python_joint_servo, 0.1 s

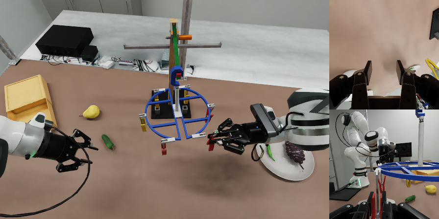R joints 3 19 12 -125 85 94 -141, 432 -136 281, -28 96 -4, 96 27 -7, 18. L joints -42 -32 10 -168 -49 157 -60, 332 273 232, 18 -56 -81, 90 -23 36, 45. Camera 147 -15 839, 56 9 -82, 15 -99 0
right.servo_j([0.044, 0.330, 0.205, -2.188, 1.487, 1.634, -2.453])
right.gripper.move(0.018)
left.servo_j([-0.726, -0.565, 0.167, -2.931, -0.849, 2.740, -1.054])
left.gripper.move(0.045)

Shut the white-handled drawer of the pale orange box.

right.servo_j([0.056, 0.322, 0.213, -2.190, 1.501, 1.636, -2.445])
right.gripper.move(0.000)
left.servo_j([-0.545, -0.579, 0.180, -2.979, -0.610, 2.661, -0.978])
left.gripper.move(0.046)
